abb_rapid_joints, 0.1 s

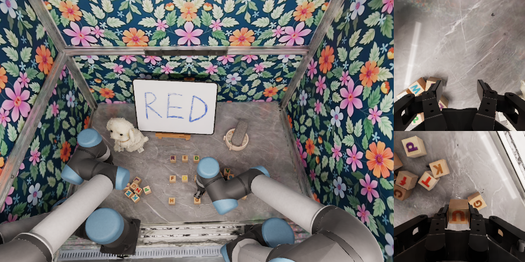R joints -151 -101 147 -140 -91 149, 199 -42 96, 6 3 -100, -87 49 -4, 28. L joints -193 -115 150 -125 -90 -125, 265 386 112, 0 0 -100, 92 38 0, 53. Camera -152 -16 1115, 55 1 -84, 5 -100 2
T_ROB_R: MoveAbsJ [-150.6,-101.5,147.4,-139.8,-90.6,148.8], vmax, fine, tool0;
T_ROB_R: g_MoveTo 27.7;
T_ROB_L: MoveAbsJ [-192.6,-115.2,150.0,-125.0,-89.8,-125.0], vmax, fine, tool0;
T_ROB_L: g_MoveTo 53.3;

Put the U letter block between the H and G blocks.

T_ROB_R: MoveAbsJ [-136.4,-92.6,146.1,-151.4,-95.2,182.1], vmax, fine, tool0;
T_ROB_R: g_MoveTo 0.0;
T_ROB_L: g_MoveTo 53.4;
